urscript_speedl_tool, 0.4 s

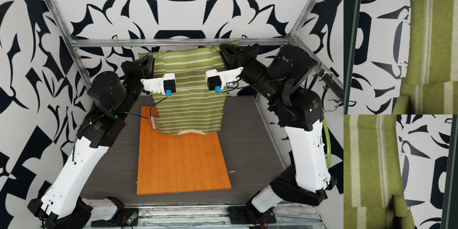R 152 271 457, -55 -7 83, -15 -97 -18, 11. L -61 303 452, 39 -21 90, 11 98 18, 11. Camera 897, 1 78 62, 100 -1 0

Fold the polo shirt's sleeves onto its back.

speedl(in_tool([0.037, -0.071, -0.043, 0.36, 0.03, 0.21]), a=5) # right
rq_move(255) # right
speedl(in_tool([0.017, 0.072, -0.065, -0.36, -0.03, -0.17]), a=5) # left
rq_move(255) # left
